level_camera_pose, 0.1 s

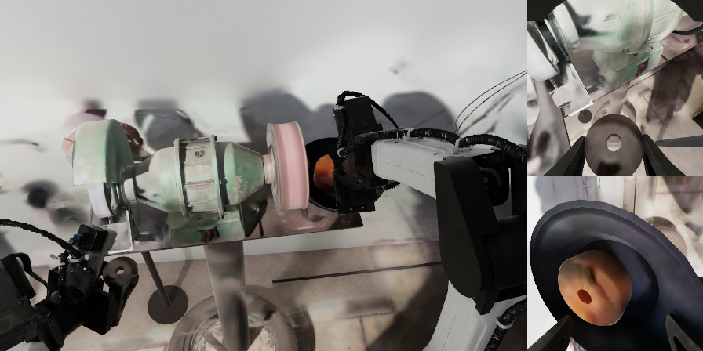R 158 706 525, -1 90 44, 11 44 -89, 84. L -227 648 307, 34 57 75, 91 -1 -40, 53. Camera 765, 0 79 61, 100 0 0
R539676381499590544511544411084 L443662327534557575591499460053

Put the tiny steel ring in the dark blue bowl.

R539659381496585553523552418077 L443662327534557575591499460013
